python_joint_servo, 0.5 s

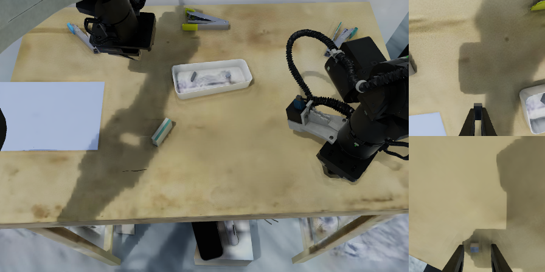R joints 17 101 59 -48 0 -32, 278 -223 15, 0 -1 -100, 76 -65 1, 31. L joints -20 136 120 -61 -2 -14, 487 136 56, 22 -5 -97, -11 -99 3, 8. Camera 57 5 555, 45 0 -89, 0 -100 1
right.servo_j([0.305, 1.757, 1.026, -0.843, 0.006, -0.562])
right.gripper.move(0.031)
left.servo_j([-0.357, 2.377, 2.099, -1.066, -0.027, -0.242])
left.gripper.move(0.008)

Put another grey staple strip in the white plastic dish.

right.servo_j([0.311, 1.780, 1.041, -0.850, 0.007, -0.548])
right.gripper.move(0.032)
left.servo_j([-0.565, 2.432, 2.265, -0.990, -0.001, -0.201])
left.gripper.move(0.001)
